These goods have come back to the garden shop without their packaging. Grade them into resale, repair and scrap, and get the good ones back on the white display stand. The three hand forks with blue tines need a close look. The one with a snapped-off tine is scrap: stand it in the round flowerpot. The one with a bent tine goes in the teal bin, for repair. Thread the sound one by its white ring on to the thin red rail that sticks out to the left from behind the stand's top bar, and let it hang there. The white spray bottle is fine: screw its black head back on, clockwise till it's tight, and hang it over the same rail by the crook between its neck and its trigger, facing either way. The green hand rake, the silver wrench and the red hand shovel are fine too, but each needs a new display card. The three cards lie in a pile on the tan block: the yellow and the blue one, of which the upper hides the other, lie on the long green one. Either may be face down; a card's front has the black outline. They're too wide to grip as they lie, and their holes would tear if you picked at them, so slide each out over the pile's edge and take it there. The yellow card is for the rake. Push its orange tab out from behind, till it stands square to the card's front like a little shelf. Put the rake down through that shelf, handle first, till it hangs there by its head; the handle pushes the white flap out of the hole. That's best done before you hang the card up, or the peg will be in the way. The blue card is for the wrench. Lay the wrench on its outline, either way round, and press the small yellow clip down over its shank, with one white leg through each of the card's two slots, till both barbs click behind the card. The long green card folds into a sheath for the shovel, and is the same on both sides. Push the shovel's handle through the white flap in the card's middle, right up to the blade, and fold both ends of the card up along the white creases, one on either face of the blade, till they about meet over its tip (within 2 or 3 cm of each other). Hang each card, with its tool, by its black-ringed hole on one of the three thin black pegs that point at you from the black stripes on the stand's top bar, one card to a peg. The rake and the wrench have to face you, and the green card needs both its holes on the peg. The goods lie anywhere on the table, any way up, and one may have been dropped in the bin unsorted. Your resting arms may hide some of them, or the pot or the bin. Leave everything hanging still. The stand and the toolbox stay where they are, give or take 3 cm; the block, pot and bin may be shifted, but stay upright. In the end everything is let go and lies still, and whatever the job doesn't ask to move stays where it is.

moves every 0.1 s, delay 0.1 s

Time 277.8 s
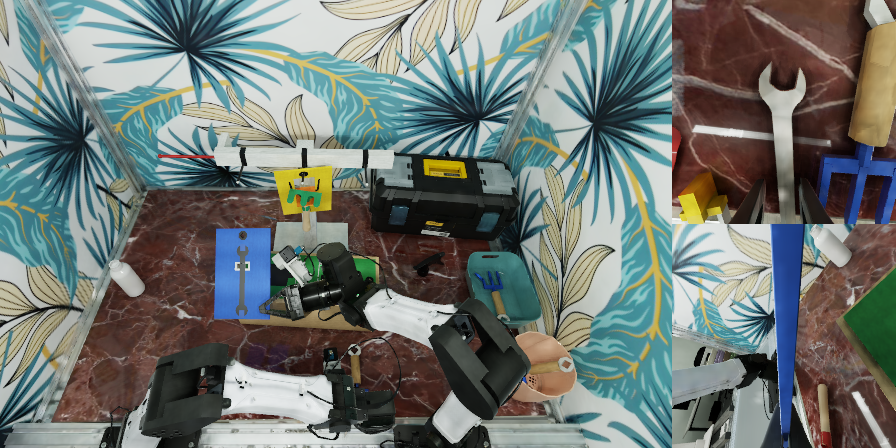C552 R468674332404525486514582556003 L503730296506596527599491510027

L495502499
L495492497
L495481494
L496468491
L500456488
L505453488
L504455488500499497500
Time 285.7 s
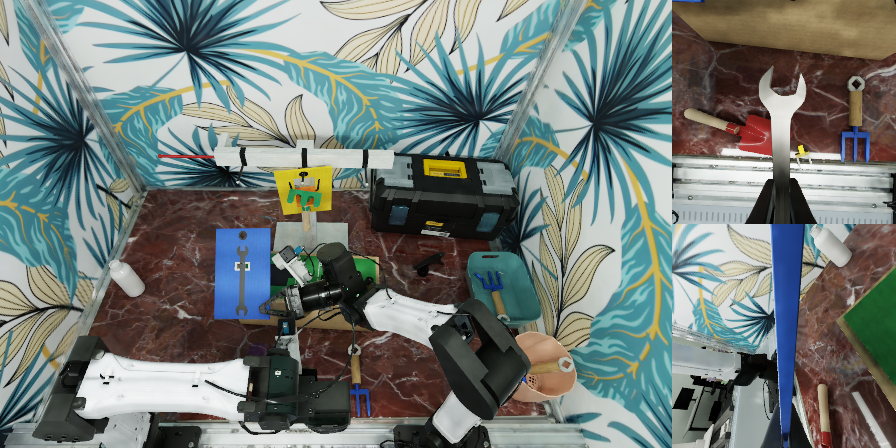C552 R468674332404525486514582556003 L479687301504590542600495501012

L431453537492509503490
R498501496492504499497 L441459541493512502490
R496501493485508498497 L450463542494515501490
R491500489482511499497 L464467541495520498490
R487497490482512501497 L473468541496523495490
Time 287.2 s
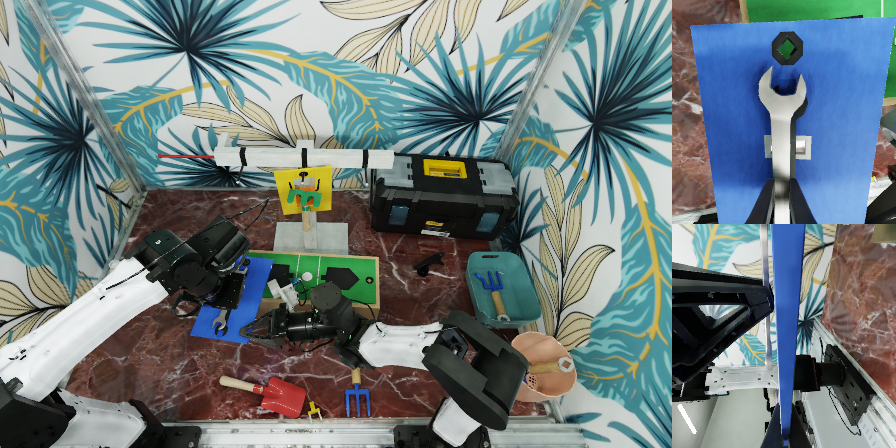C552 R460672319401510494510599503003 L447678336512596525598494479012

R497496504502502503497 L503484495505502495490
R497497504502501503497 L502484495504502495490
R497499503 L502486495504502496490
R498502503 L502491497502501497490
R499503502 L502495498
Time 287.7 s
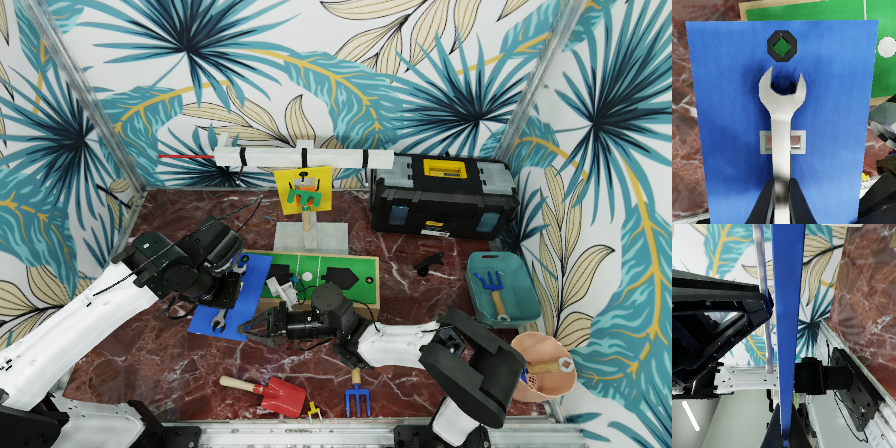C552 R460670320400506494506600505003 L447675336516595528597491478012

R500501502 L502498500
L501498500
L501498500
L501498501
L501498501
hold
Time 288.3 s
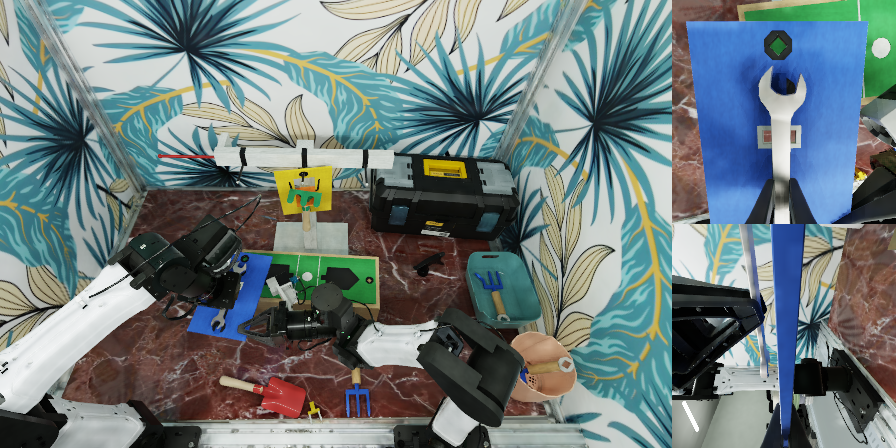C552 R460670320400506494506600505003 L448674335517594529597490478012

hold
hold
hold
hold
hold
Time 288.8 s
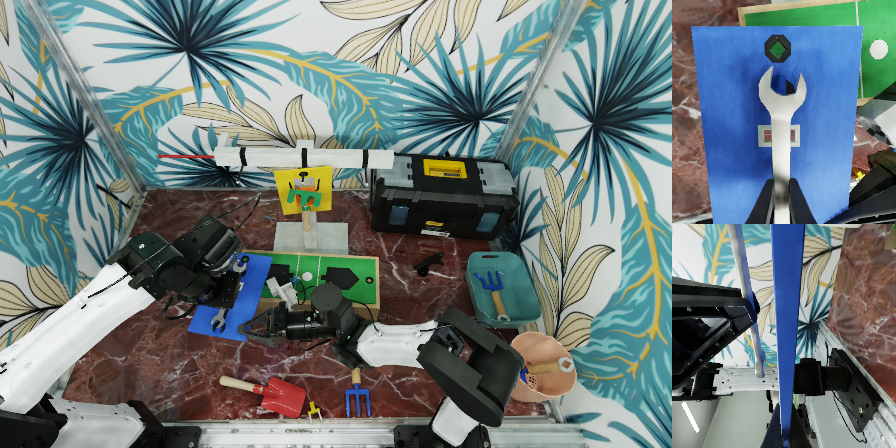C552 R460671320400507494507600504003 L448674335517594529597489478012

hold
L499504499499500497490
L499506499499500494490
L499507498499500493490
L498508499500500493490
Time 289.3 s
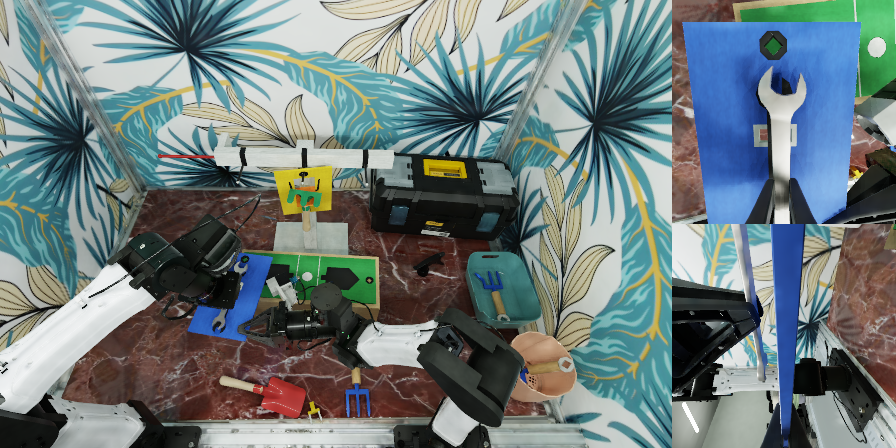C552 R460671320400507494507600504003 L448675335519594527597487478012

L500506499501500493490
L500504500501500494490
L500502501501500496490
L500501502502500497490
hold
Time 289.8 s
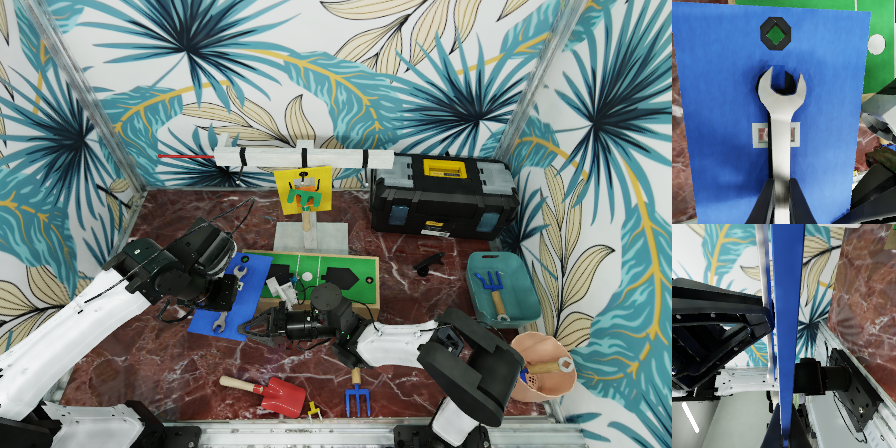C552 R460671320400507494507600504003 L448677334524594526596482479012

hold
L498501500
hold
hold
hold
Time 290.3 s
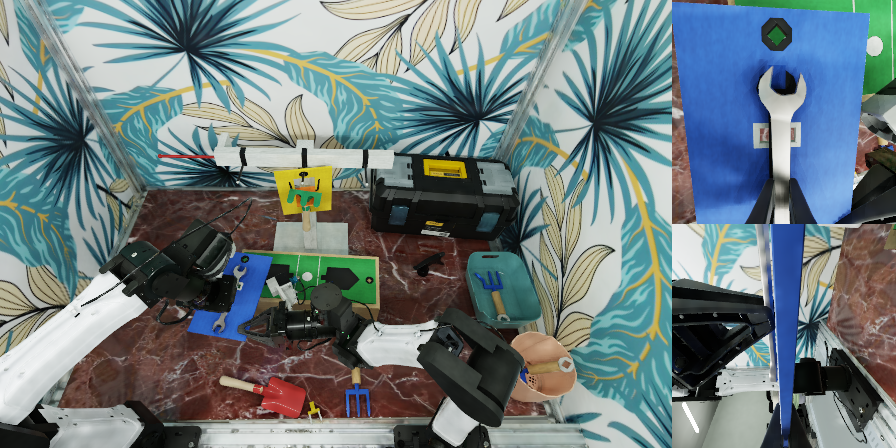C552 R460671320400507494507600504003 L448677334525593528596481478012

L500501501500500500516
L500501500499500500516
L500501500499500501514
hold
hold
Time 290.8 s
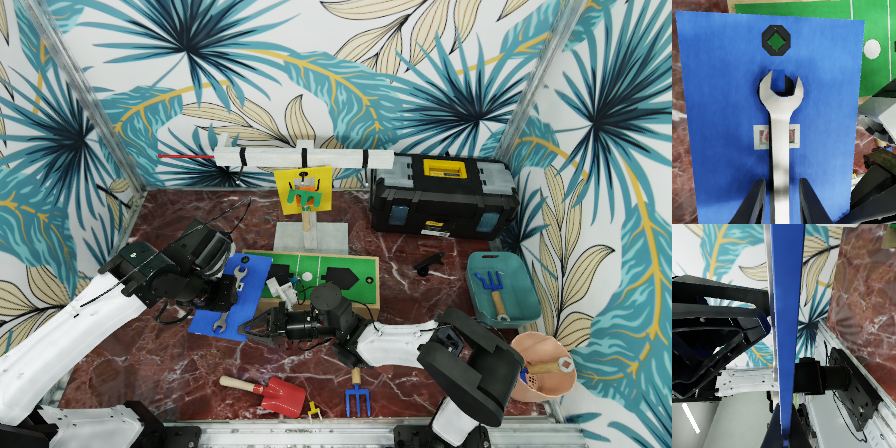C552 R460671320400508494507600504003 L448677335526592528596480478027

hold
hold
hold
hold
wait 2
L500498501
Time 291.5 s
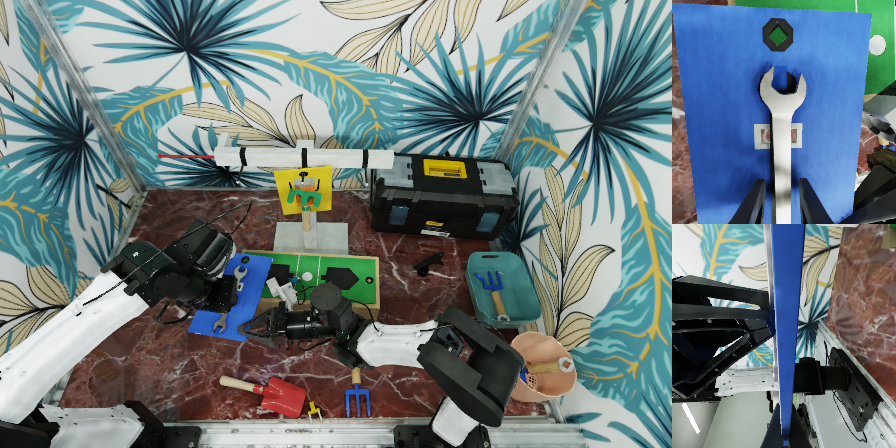C552 R460671320400508494507600504003 L448678334525593527596481478027

L500498501
hold
hold
hold
L500489500
L500479500
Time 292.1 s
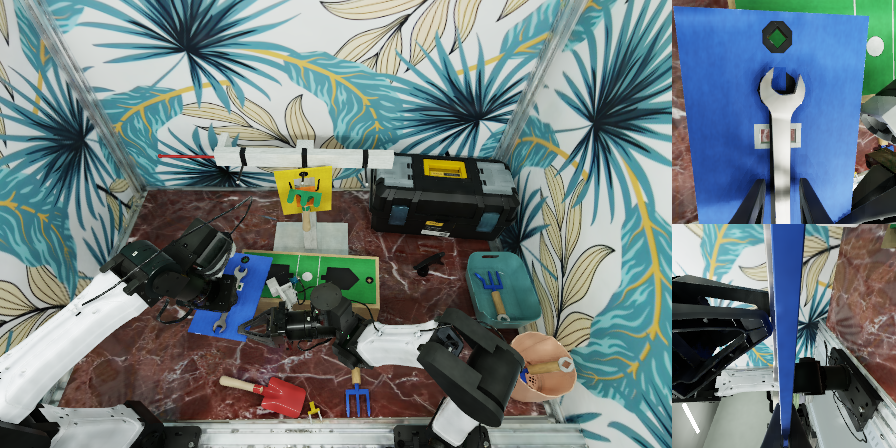C552 R460671320400508494507600504003 L448677334525593527596481478027

L500471500
L497472498
L496485496
L495496495497500502500
L496504495497500502500
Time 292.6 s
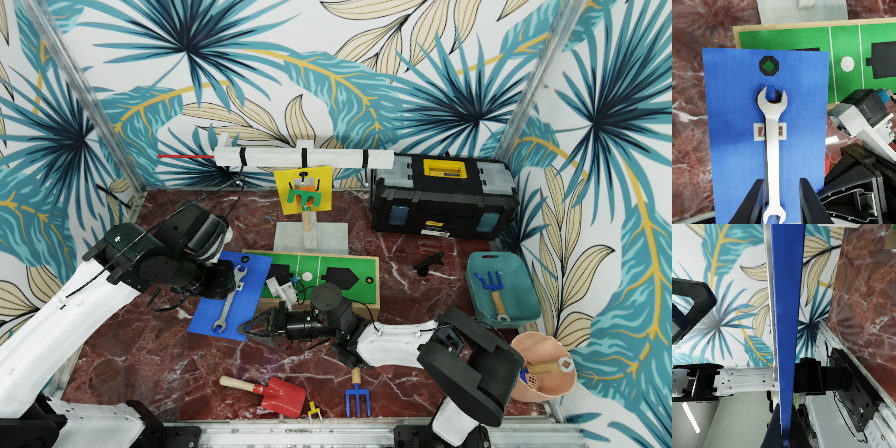C552 R460671320400507494507600504003 L449666336527592529595479478027

L497504496
L499503498
L499503498
L499502499
L499502499
L500502499
L500502499
L500502499
L500502499
hold
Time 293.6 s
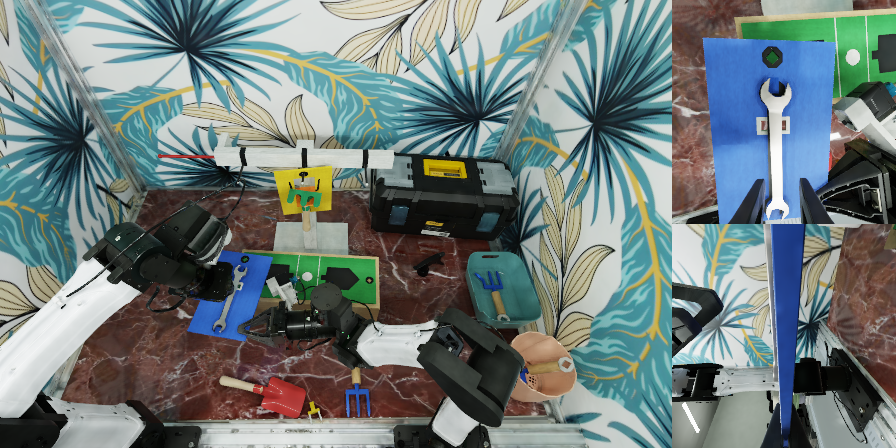C552 R460671320400507494507600504003 L448667335525593527596481478027

hold
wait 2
R510497497500504500497
R520493493500508500497
R532490490499513500497
R538489488498516501497
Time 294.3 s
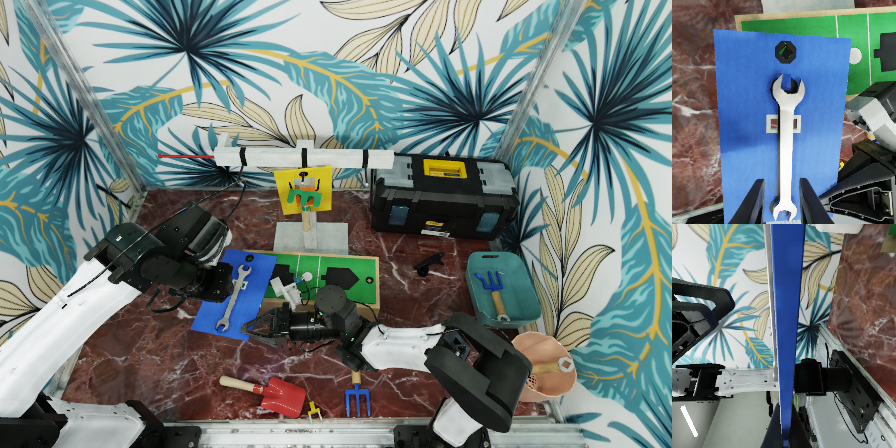C552 R463669319400506499506600505003 L448667335525593527596481478027

R538493488497517500497
R538499490494517498497
R538502493493518497497
R539504494492518496497
R540504498493518497497
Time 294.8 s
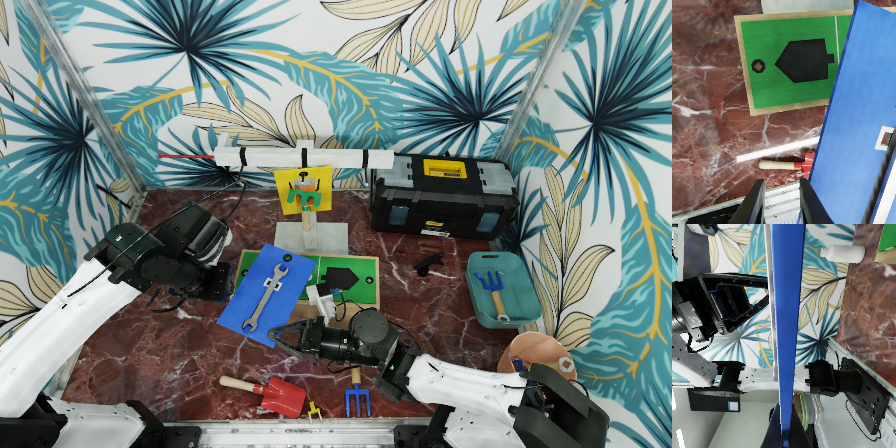C552 R478660313401500517501600507003 L448667335525593527596480478027

R541509502492517495497
R540518509491515493497
R539523513490513492497
R538526519490511491497
R536527521489508491497
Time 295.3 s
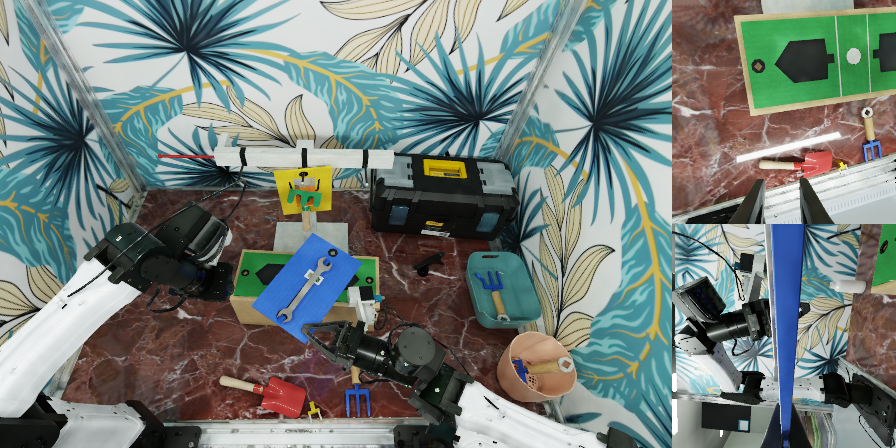C552 R494652313407494536497600509003 L448667335525593527596480478027

R532525520490504492497
R529522517490500494497
R526517516491496496497 L507507493497498500500
R525512515492494498497 L514515487493496501500
R523506513493492499497 L527528475487492502500
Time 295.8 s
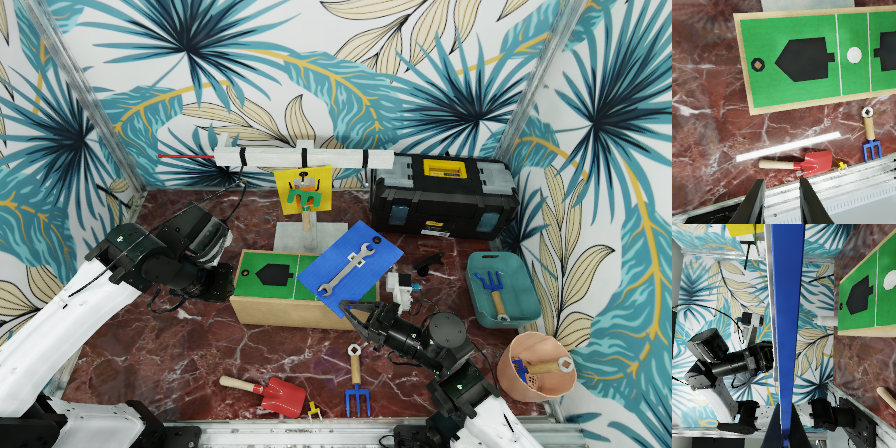C552 R511654325413500550502600505003 L449668333525593526596480478027

R522501512495492501497 L535538469482488503500
R521493511498491502497 L542548463477484504500
R522489512500492503497 L544552460475481504500
R519488510501492503497 L548552457474479503500
R516488508501493502497 L551551455474478502500
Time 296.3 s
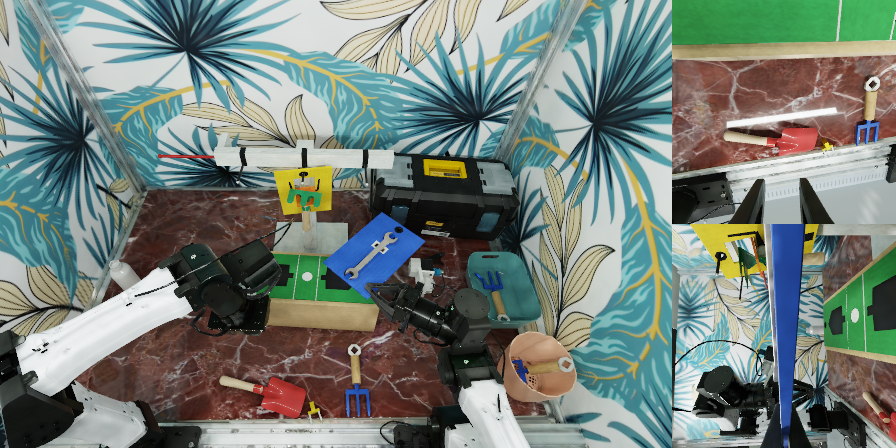C552 R523656335414503550503600499003 L464684318518598505598482491027

R507490500501493502497 L552550455474477502500
R501492496501494501497 L553550454473478502500
R497494493500495501497 L548544458475479502500
R498497496499497501497 L544539461477481502500
R499498497 L533528470482485501500
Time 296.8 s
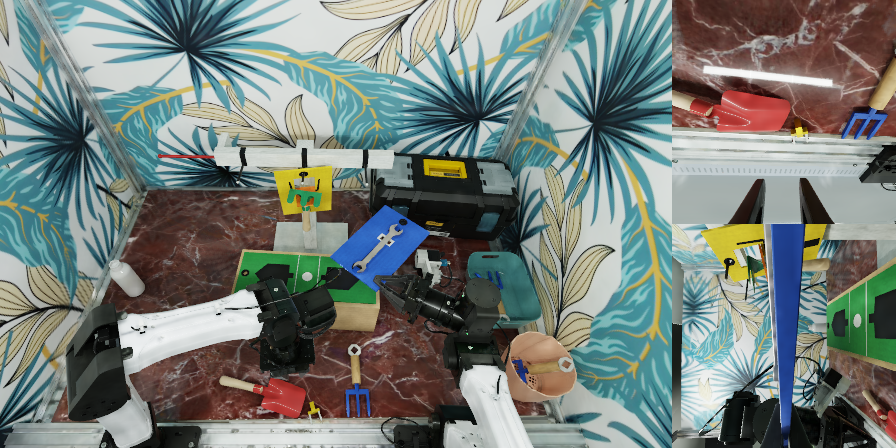C552 R526654338411502546502600500003 L483703300515597479598488516027

R499498498 L525520477485488501500
L514511486490492501500
L507506491493494502500
L503503493495496502500
L501503494496498502500
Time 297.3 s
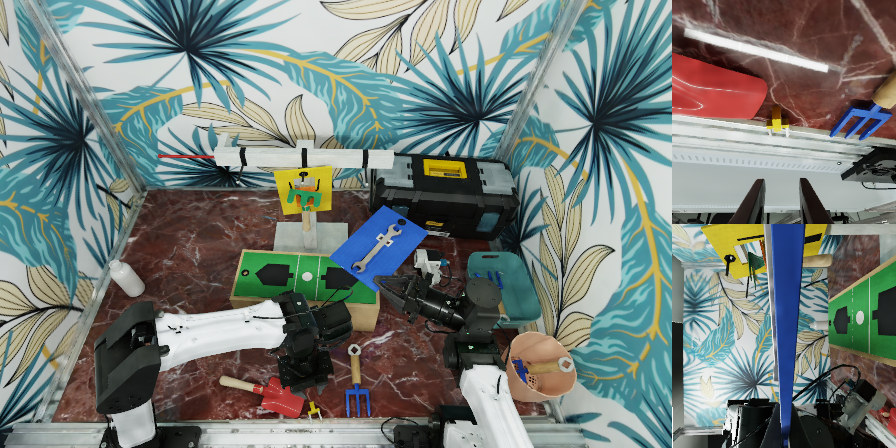C552 R526654337411501545501600499003 L491708293519593469596490527027

L500503495496498502500
L499504495496499503500
L499503495497499503500
L498502497498500502500
L498499498
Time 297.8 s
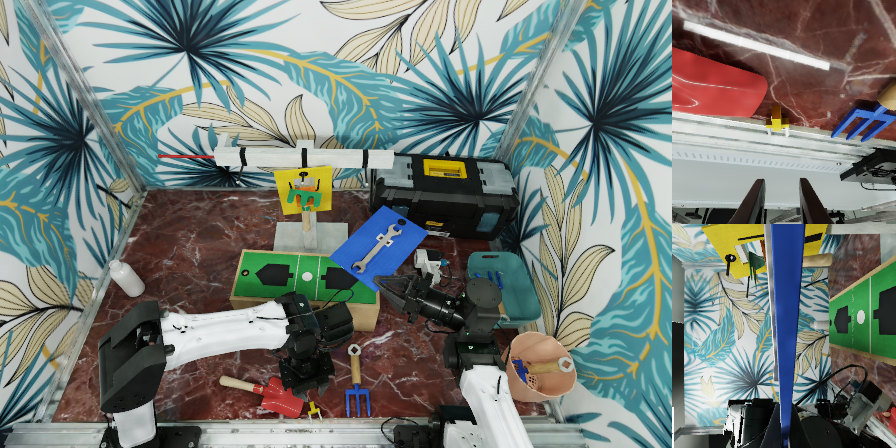C552 R526653337411501545501600499003 L492709292518593467595492529027

L499498499
L499498500
L499498501
L500498501
L501498501
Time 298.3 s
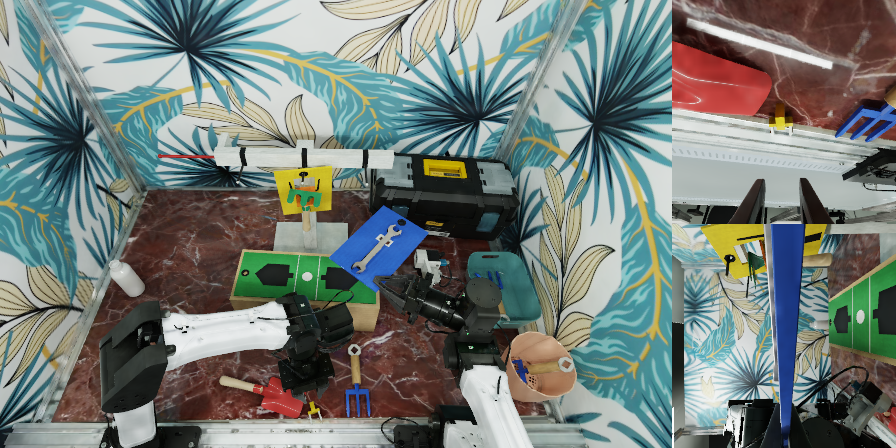C552 R526654337411501545501600499003 L491709292517593466595493529027

L501498501
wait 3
L500510501500499500500
L499520500500498500500
L499531500500497500500
L498537499500497501500
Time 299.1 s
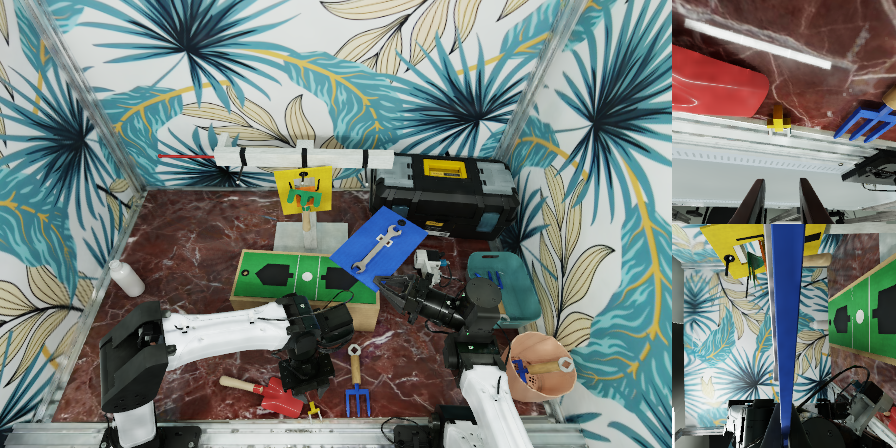C552 R526654337411502545501600498003 L491711292517593466595493529027

L501530500500497500500
L503526501501497499500
L503523501501497499500
L502523501
L500522501
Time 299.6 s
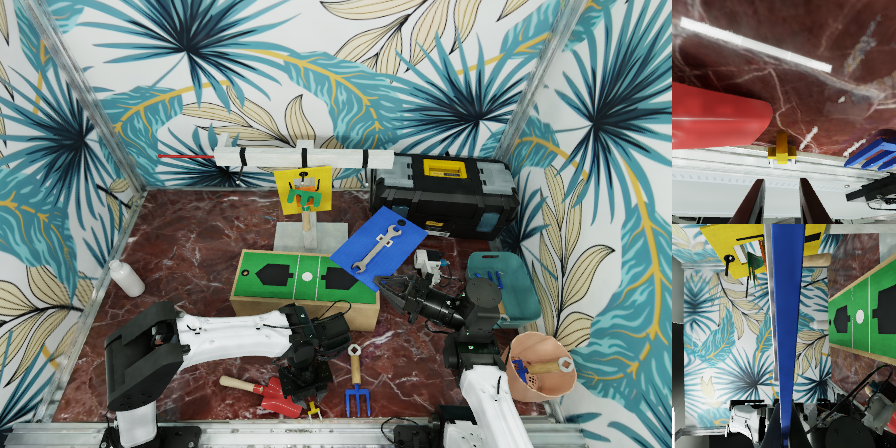C552 R526654337411502545501600498003 L491719291518593467594493532027

L499521500
L499519500
L499517500
L498516500
L497517499
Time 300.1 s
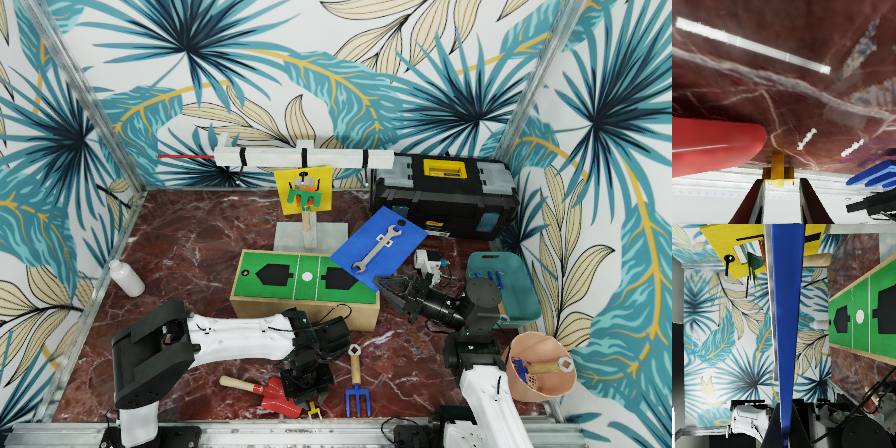C552 R526654337411502545501600498003 L492724292519593467594492532027

L496516499
L497514499
L497512499
L497510499
L496510499
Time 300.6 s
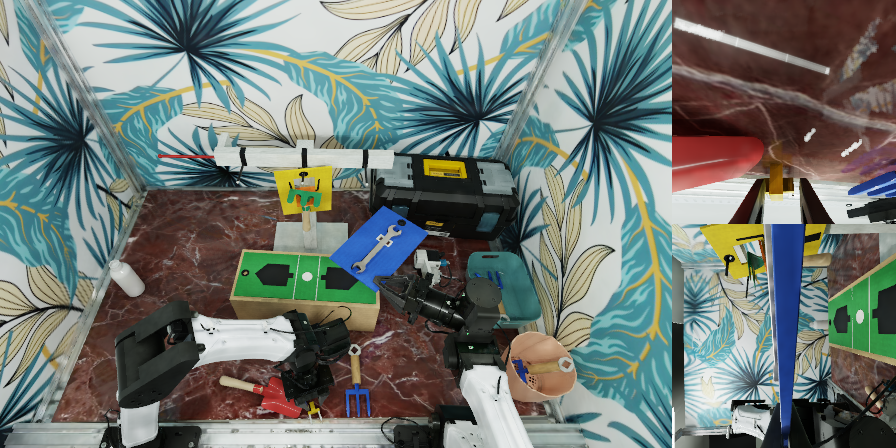C552 R526654337411502545501600498003 L492725292520593468594491532027

L496510499
L495509499
L496508499
L498504500
hold
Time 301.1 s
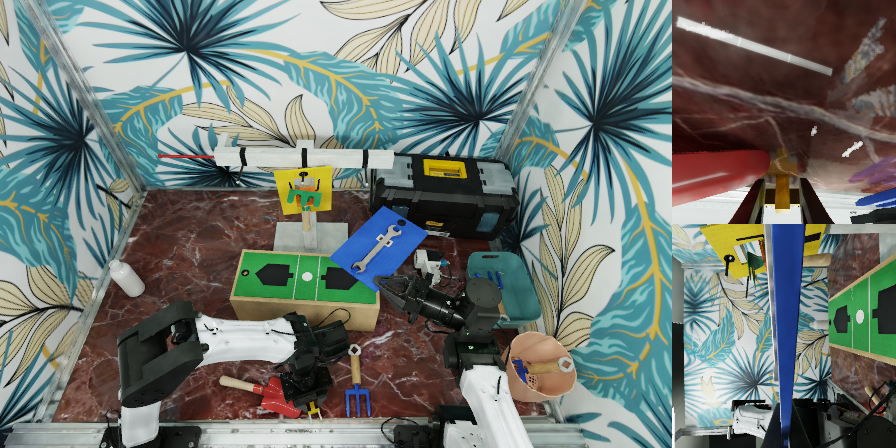C552 R526654337411502545501600498003 L491728291518593467594493533027

hold
hold
L499501500500500500472
L499501500500500500472
L499500500500500500489
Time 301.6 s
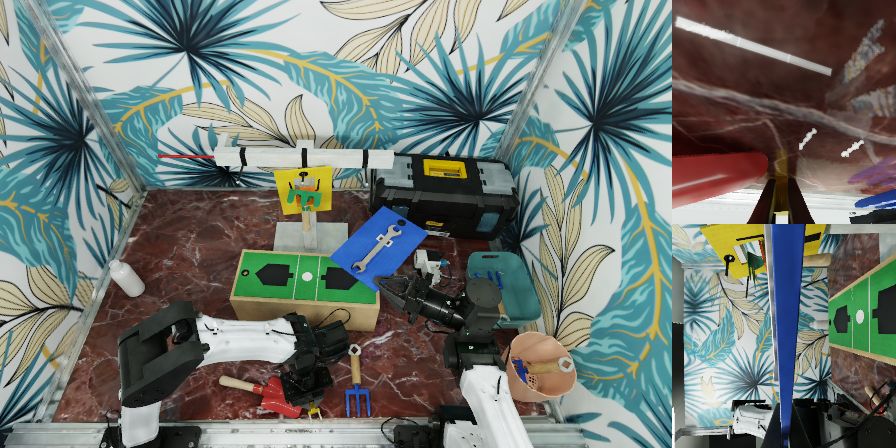C552 R526654337411502545501600498003 L491728291519593467594493533009

L499500500500500500493
L499500500500500500493
L500500499500500500493
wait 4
R489503496 L499488500501500500493
R477505493 L499475499502500500493
R466508490 L499467500505500499493
R464514491498502501497 L500460501507501497493
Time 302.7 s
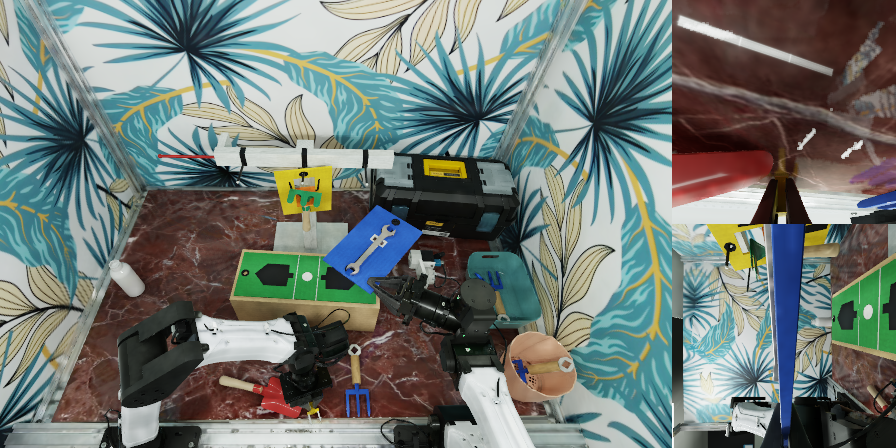C552 R521652335409500542501600501003 L490727291517593467594494534008

R471519497496506500497 L503458503513502494493
R478520502496508500497 L502461505517503493493
R490514507498509500497 L499457508526504490493
R498511508498508500497 L495454511534504487493
R503510508498506500497 L495443518539504481493
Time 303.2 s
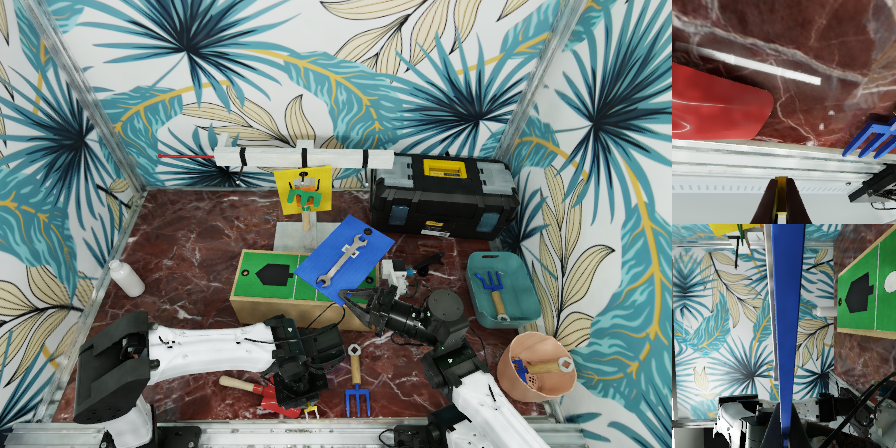C552 R509655331409501541501600500003 L489715291523596483595482527008

R502509505499504500497 L500433527542503476493
R500509503 L504426537541504474493
R500509502 L506423542539506476493
R500508501 L508419548538510481493
R500504500 L509416551537513486493
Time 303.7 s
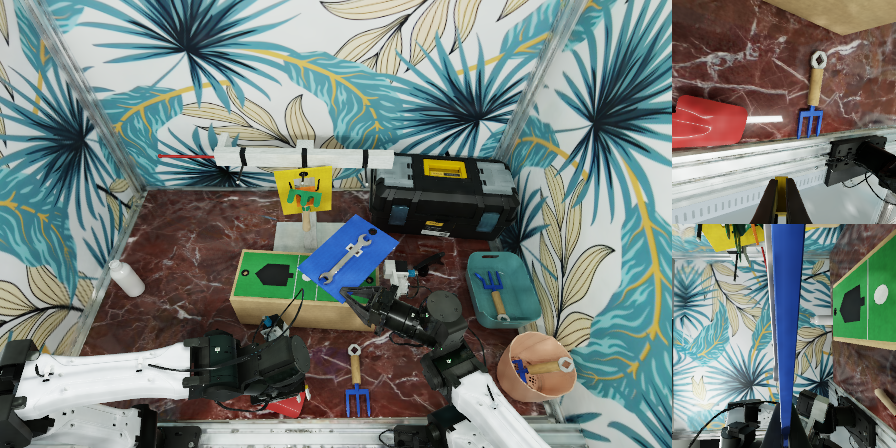C552 R510657332411502545501600499003 L488693300548585521587450506008

L513411556537514492493
L515405559538515495493
L517409556537515500493
L517421554535513506492
L520438551532512510492
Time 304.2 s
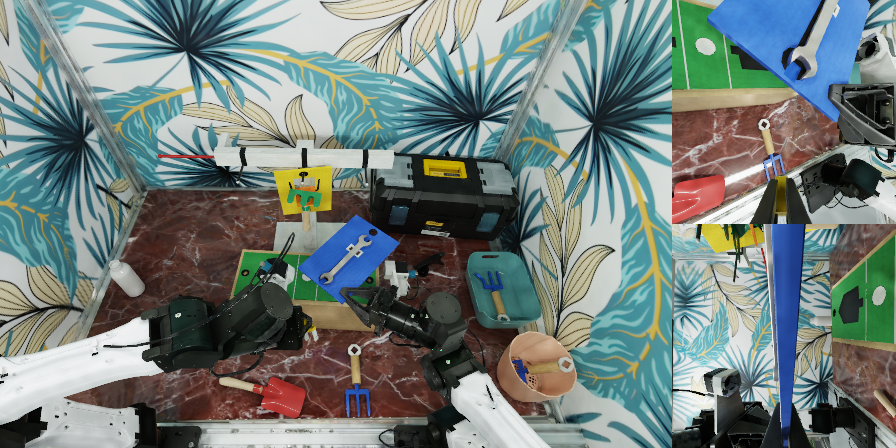C552 R510657332411501546501600500003 L493663321560567543580447472008

L522446550530512512492
L526454551528513512492
L530457553527514512492
L534466555526515512492
L537472556525516512492
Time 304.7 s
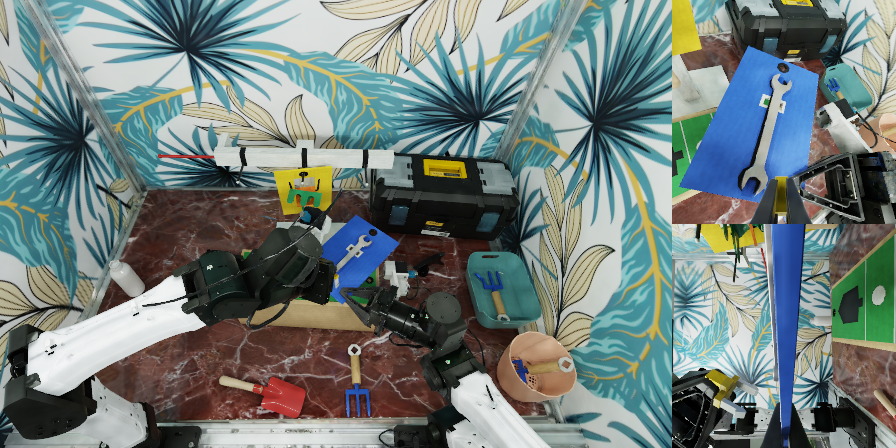C552 R510657332411501546501600500003 L504650342557562554580470448008

L533478549522516510492
L529480543520515507492
L520485528516513503492
L516487519513510499492
L512492511510507496492
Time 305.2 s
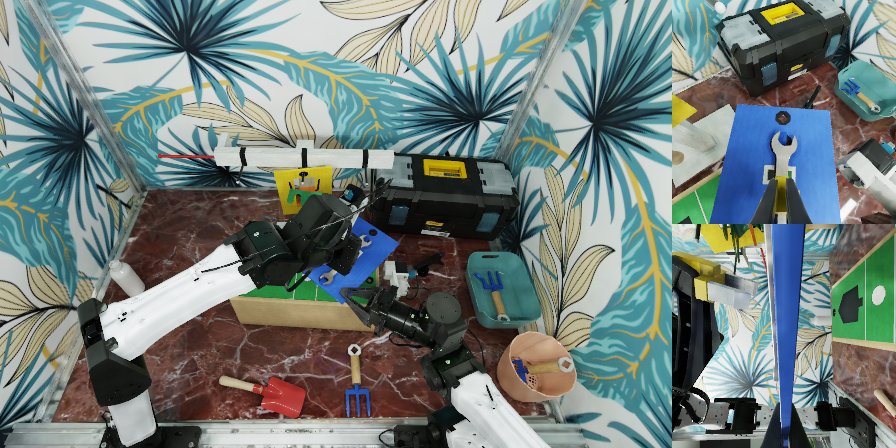C552 R510657332411501546501600499003 L513652359555563555575493434008

L510499508508505495492
L507494506507503495493
L505481506507502493492
R500491499504499501497 L504472505507502492492
R500490500504500501497 L503472505507502493492
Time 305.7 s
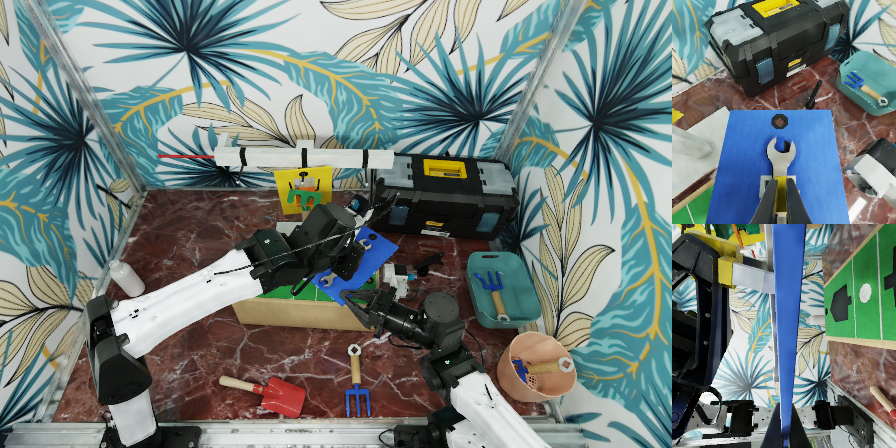C552 R510660333411504546502600495003 L515659360555563555572497431008

R500491499504499501497 L503473504507501493493
R500492499503500501497 L502473504506501493492
R500493499 L501475503506501494492
R500495500 L500478502504501495492
R499498501 L500484501503501496492
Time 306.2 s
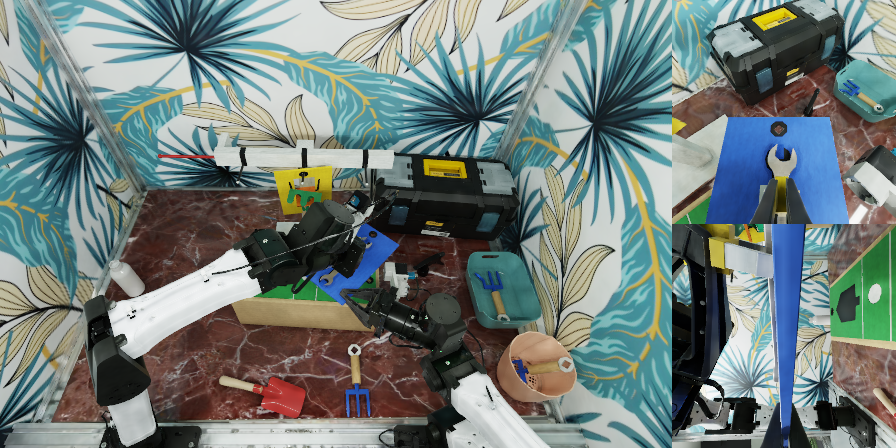C552 R510658332411501546501600498003 L516655361558559556571497430008

L500491501
L501496501
R500502502
R500502501
R500502501
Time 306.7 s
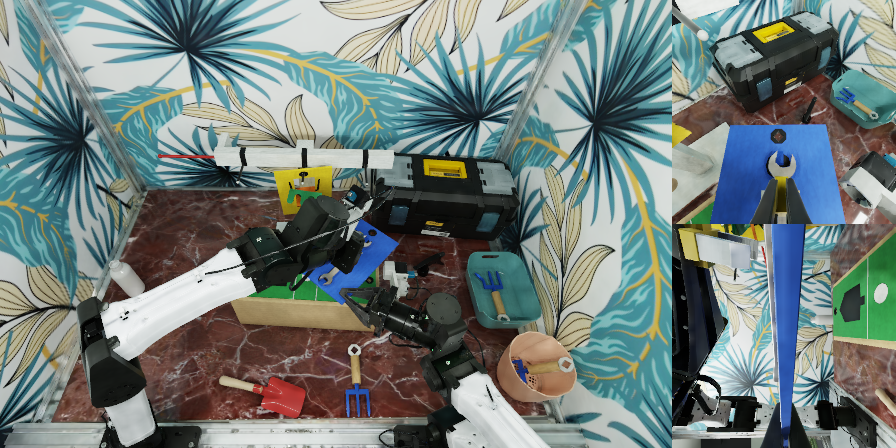C552 R509657332411501545500600500003 L516652362560556557571496429008

R500502501
R500503501
R500503501
R500502500
R500502500 L500502500
R501502500 L500503500
L500503500
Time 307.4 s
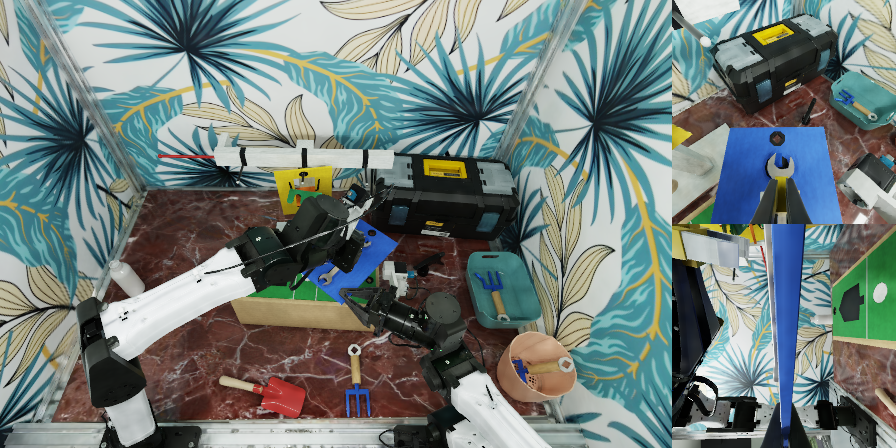C552 R509657332411501545501600499003 L516651362561555557570496429008

L500503500
L500503500
L500503500
L500503500
L500503500
L499505501
L499508501501499500492
L499508501
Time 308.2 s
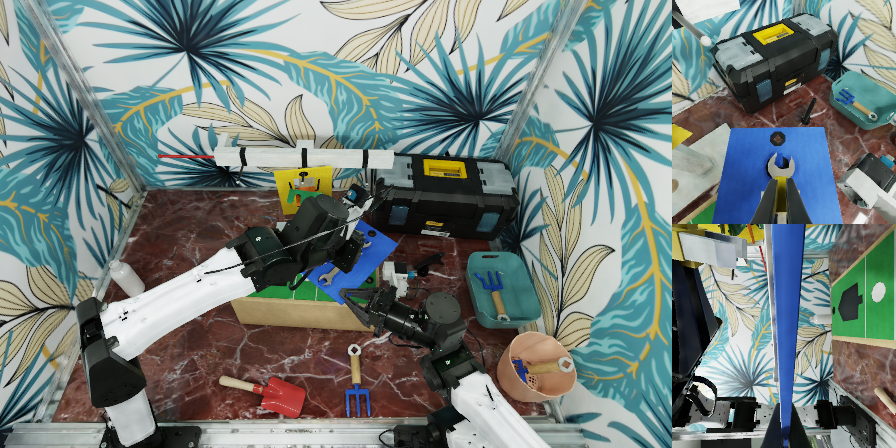C552 R509657332411501545501600499003 L516651362561555557571496429008

L499510501
L498506501
L498503502
L496501502
L496497502
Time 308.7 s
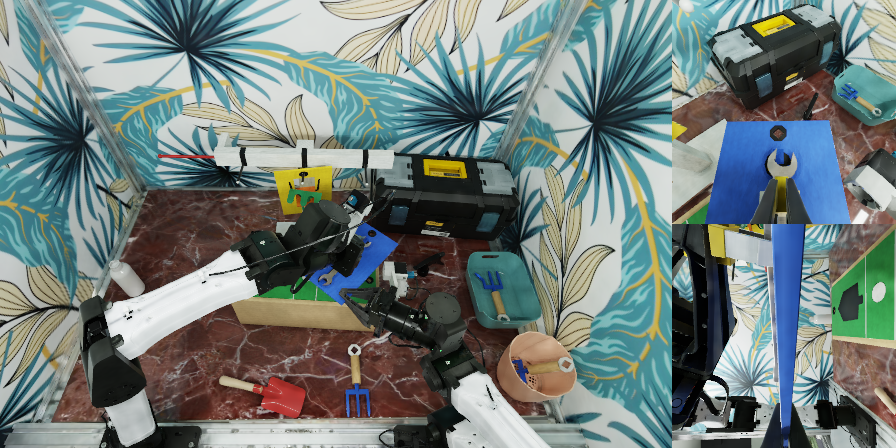C552 R509657332411501545501600499003 L516656362560557557571496429008

L497497501
L497497500
L497496500
L497496499
L498496500
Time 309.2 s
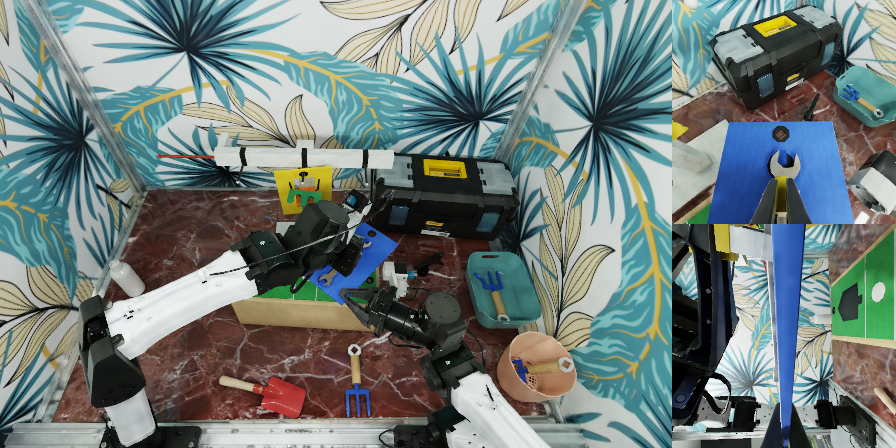C552 R509657332411501545501600498003 L516656362560556557571496430008

L498495500
L499497500
hold
hold
L500502501
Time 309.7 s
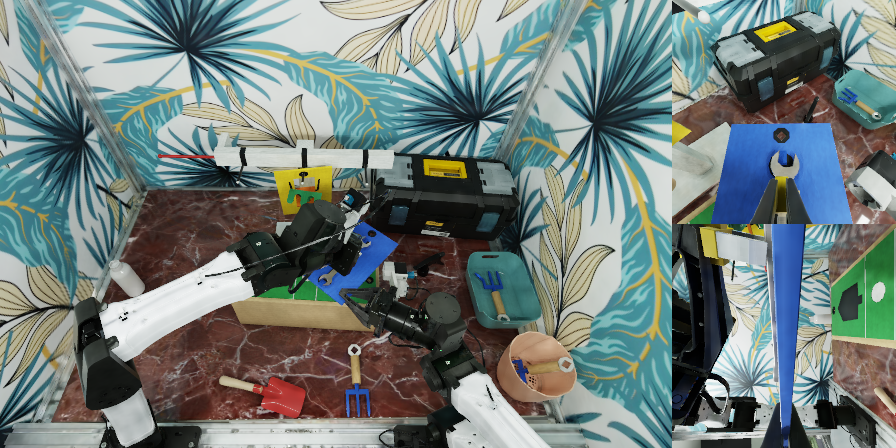C552 R509657332411501545501600498003 L515654362561555558571496429008

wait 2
L500504501
L500506500
L500508500499500501492
L500508500
L500504500
L500504500
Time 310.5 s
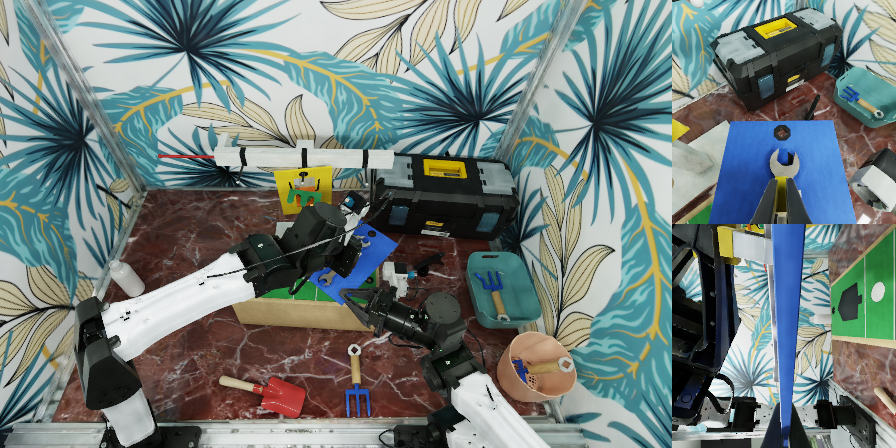C552 R509657332411502545501600498003 L515656362560555558571496430008

L501503500500500499492
L501503501502499498492
L502503502503499497492
L502502502504499496492
L502501502503499497492
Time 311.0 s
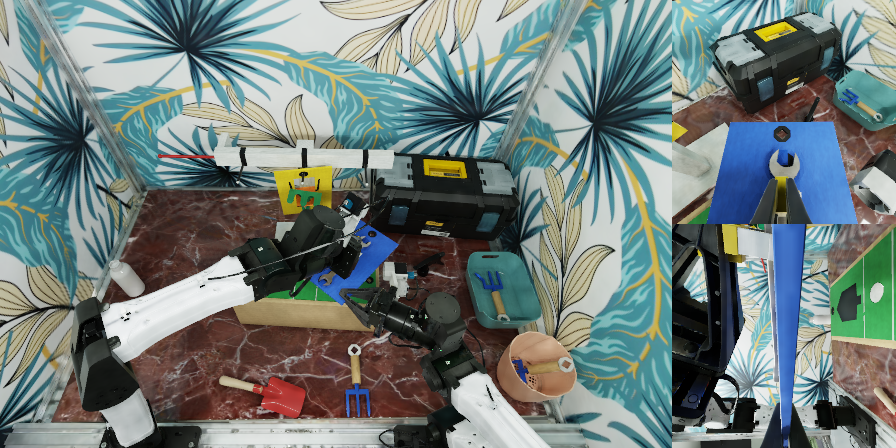C552 R509657332411502546501600498003 L516657363562552559571496430008

L501502502
L500502500505499497492
L498503498507499495492
R499499499 L497504497509499494492
R499498500 L498502497510499493492
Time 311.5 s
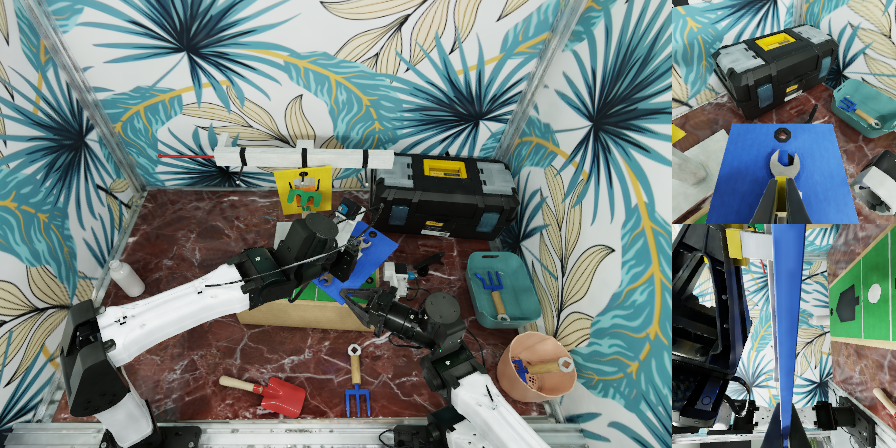C552 R509658332411502546501600498003 L516657362565545561571495429008

R500498501 L500502499508499496492
R500498501 L501502500505499498492
R500498501 L502502501
R500498501 L502503501
L501503500
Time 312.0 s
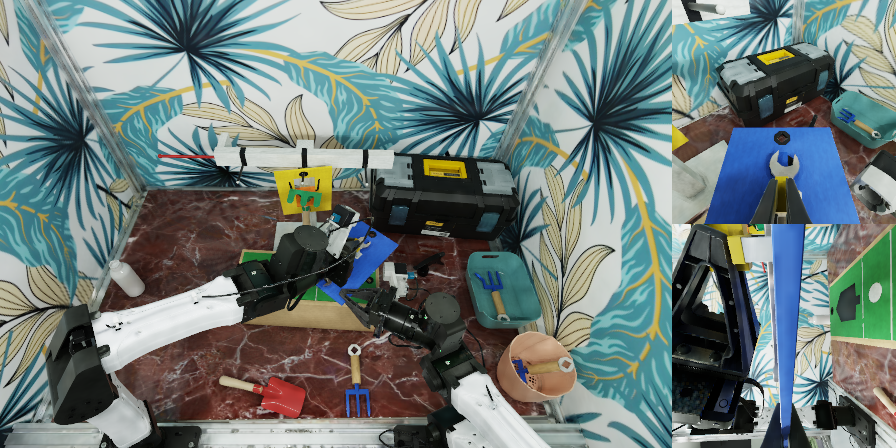C552 R509658332411502546501600498003 L515656362567537565570496429008

L501504500
L500505500
L501505500
L501505500
L501505500
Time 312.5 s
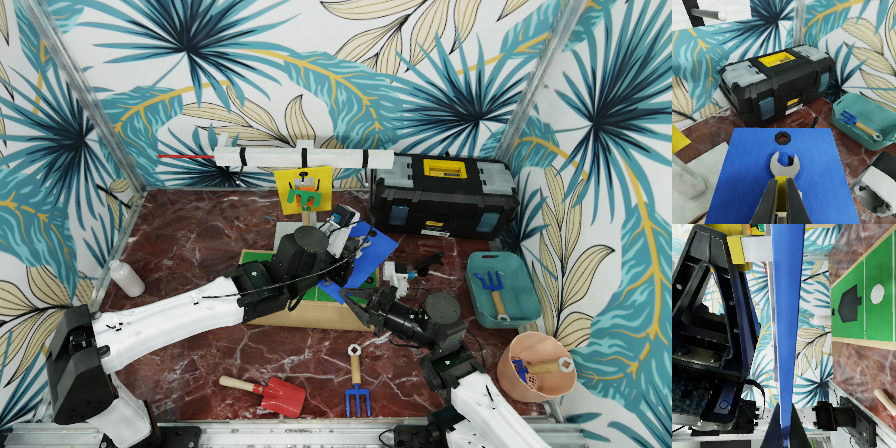C552 R509657332411501546501600499003 L515656362566536566571497430008

L501505500
L501505500
L501505500
L500508500
L500511500
L500512500
L500513499
R500497499 L501514499
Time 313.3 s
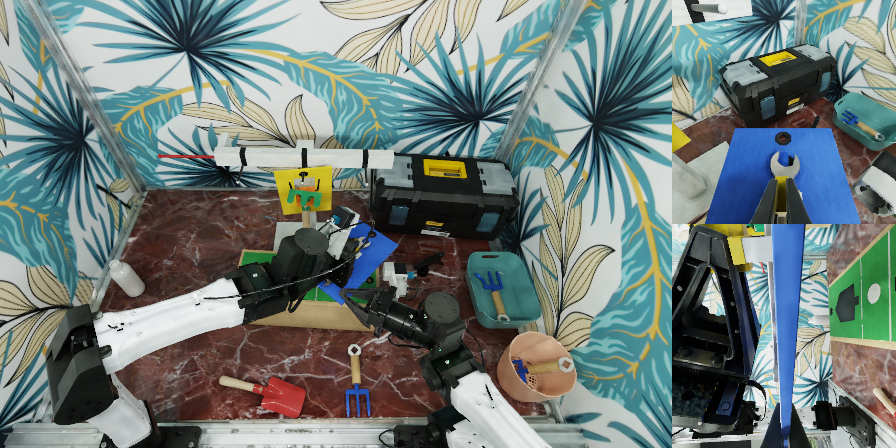C552 R509658332411502546501600497003 L515657362566536566571497430008

R500496499 L500513499
R500495499 L500511499
R500495499503499500497 L500510499
R500494499503499500497 L500510498498501502492
R500495499503499500497 L500510498498501502492
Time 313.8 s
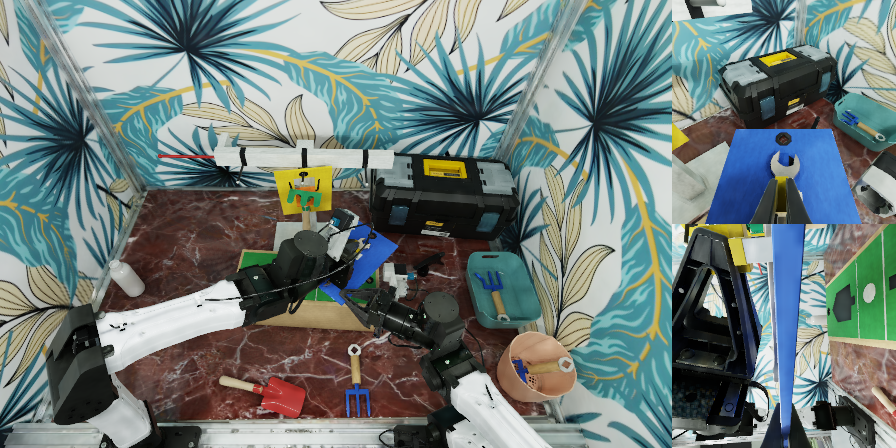C552 R509659332411503546502600496003 L515658363566535566571497430008

R499495498503499500497 L500510498498501502492
R499494498503499501497 L500509498498501502492
R499494499503499501497 L500509498498501502492
R500494499503499501497 L500508498498501502492
R500494499503499501497 L500508499498501502492
R499494499503499501497 L500507499498501502492
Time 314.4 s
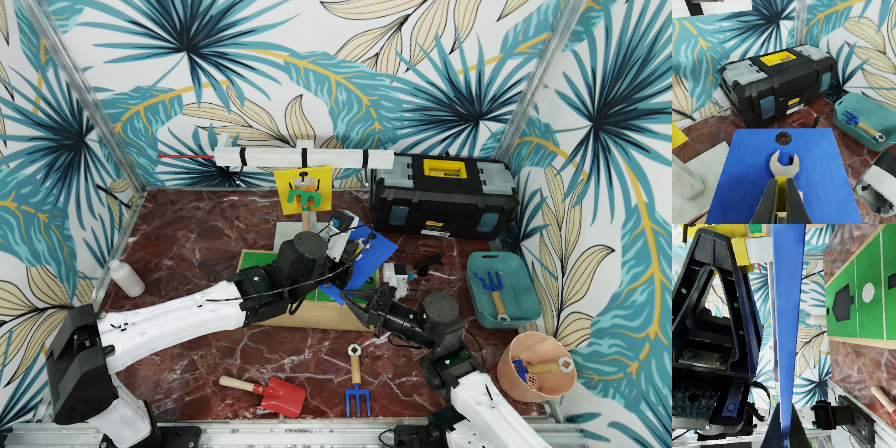C552 R509659332411504546502600495003 L515659363566534566571497430008

R499494499503499501497 L500507499
R500495499 L500507499
R500495500 L500506499
R499495500 L499506499
R500498500 L500503500
